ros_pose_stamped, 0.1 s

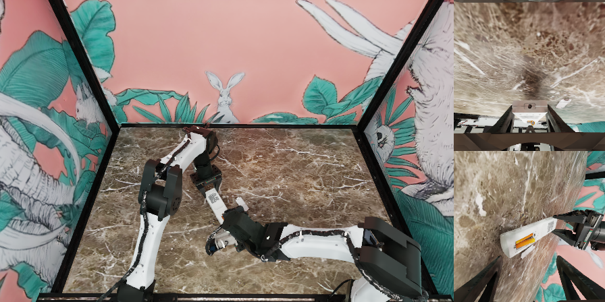R 234 43 81, 60 36 -71, 62 36 70, 82. L 370 122 44, -33 -18 -93, 51 -86 -1, 48. Camera -109 61 881, 63 0 -78, 1 -100 0
right_pose: {position: {x: 0.2344, y: 0.0433, z: 0.0813}, orientation: {x: 0.461, y: 0.802, z: 0.330, w: 0.187}}
right_gripper: {position: 0.0819}
left_pose: {position: {x: 0.3698, y: 0.1222, z: 0.0441}, orientation: {x: 0.946, y: 0.259, z: -0.188, w: 0.045}}
left_gripper: {position: 0.0476}

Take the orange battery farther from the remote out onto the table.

right_pose: {position: {x: 0.2264, y: 0.0337, z: 0.0739}, orientation: {x: 0.461, y: 0.810, z: 0.309, w: 0.187}}
right_gripper: {position: 0.0817}
left_pose: {position: {x: 0.3687, y: 0.1226, z: 0.0297}, orientation: {x: 0.945, y: 0.262, z: -0.192, w: 0.043}}
left_gripper: {position: 0.0296}
